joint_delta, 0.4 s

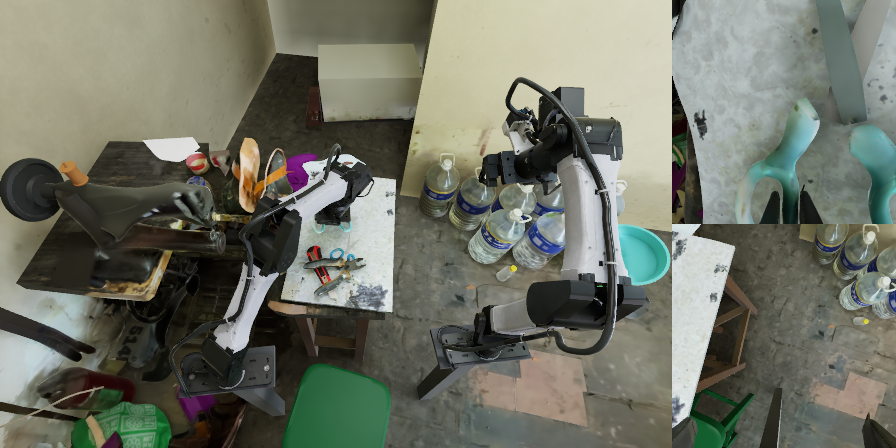R joints -12 77 100 -85 -6 -10, 275 -347 326, 49 2 -87, 1 -100 -1, 92. L joints -42 139 120 -73 -22 -40, 392 51 52, 24 30 -92, 1 -95 -31, 10. Camera -200 50 905, 56 -3 -83, -10 -99 -3

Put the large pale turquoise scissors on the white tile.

L504509509502498507490
